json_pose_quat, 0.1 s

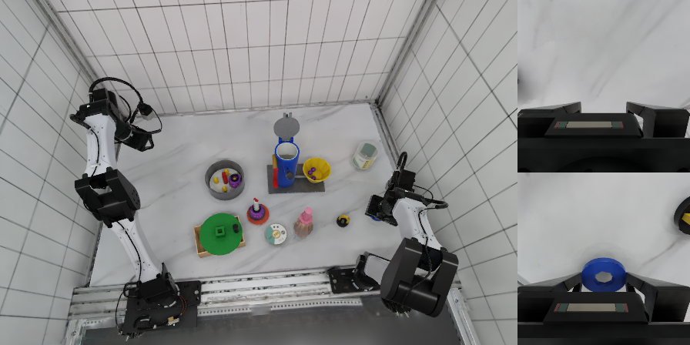R 201 -403 45, 24 -13 -96, 48 88 0, 53. L 479 385 166, 30 -17 -94, 51 86 0, 56. Camera -121 13 933, 50 -2 -86, -7 -100 -2
{"right": {"position": [0.201, -0.403, 0.045], "rotation": [0.135, 0.246, 0.959, -0.033], "gripper": 0.053}, "left": {"position": [0.479, 0.385, 0.166], "rotation": [0.168, 0.258, 0.950, -0.046], "gripper": 0.056}}

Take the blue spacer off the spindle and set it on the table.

{"right": {"position": [0.199, -0.404, 0.040], "rotation": [0.136, 0.252, 0.957, -0.038], "gripper": 0.049}, "left": {"rotation": [0.168, 0.259, 0.950, -0.045]}}
